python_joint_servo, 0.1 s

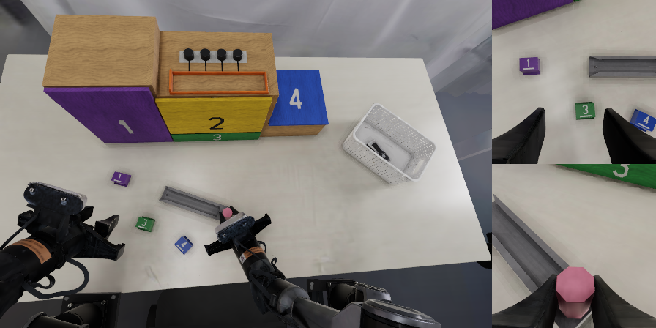R joints 76 107 -28 62 -44 -16, 219 -22 49, 73 33 -59, 41 -91 -1, 24. L joints -18 51 -42 -4 56 5, 207 217 210, 46 -18 -87, -37 -93 0, 44. Camera 150 -6 707, 29 -10 -95, -5 -99 9
right.servo_j([1.329, 1.875, -0.488, 1.075, -0.762, -0.274])
right.gripper.move(0.024)
left.servo_j([-0.316, 0.897, -0.731, -0.065, 0.969, 0.086])
left.gripper.move(0.044)

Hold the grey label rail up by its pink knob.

right.servo_j([1.340, 1.950, -0.476, 1.038, -0.828, -0.202])
right.gripper.move(0.000)
